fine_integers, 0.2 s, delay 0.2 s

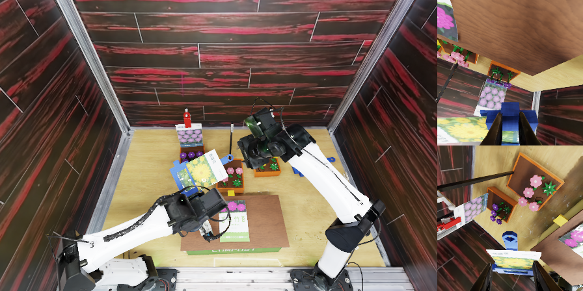R 330 -24 316, 43 38 -82, -74 -37 -56, 46. L 217 143 202, 66 10 -74, -39 89 -23, 20. Camera -116 53 914, 63 0 -78, 0 -100 0
32967,-2395,31578,-21993,12857,-2498,4568,21680,14263,20211,-5984,23310,-886,1961

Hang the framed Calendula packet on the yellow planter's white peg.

33187,-2107,31269,-22070,12815,-2731,4616,22580,14306,21280,-5055,22392,-863,780
